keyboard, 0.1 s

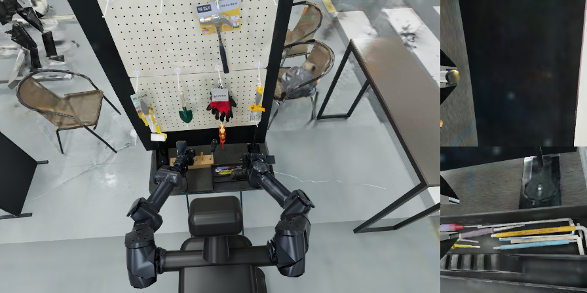R 96 1327 752, -24 89 40, 1 41 -91, 33. L -200 1313 821, 22 52 82, 98 -13 -18, 12. Camera 1448, -2 84 55, 100 3 0

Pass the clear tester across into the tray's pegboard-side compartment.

R> a9 r5 s3 i1 j2 z4 L> a3 r14 w1 x12
